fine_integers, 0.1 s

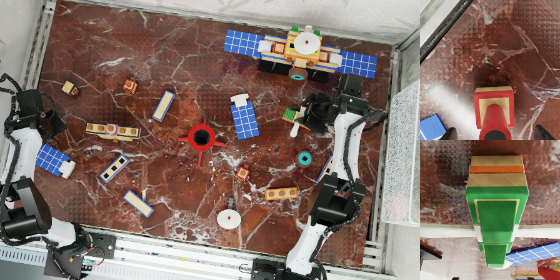R 469 -281 74, 13 48 -87, -97 25 -1, 47. L 317 454 40, 16 18 -97, 72 -69 -1, 54. Camera 126 -62 1361, 17 3 -98, 15 -99 0
46947,-28103,7429,-16529,21211,4365,4722,31723,45362,4029,-27795,-11795,-3265,5409

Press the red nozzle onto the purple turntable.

46930,-28105,7433,-16534,21222,4378,4770,32583,46128,2108,-27555,-12179,-3568,5538
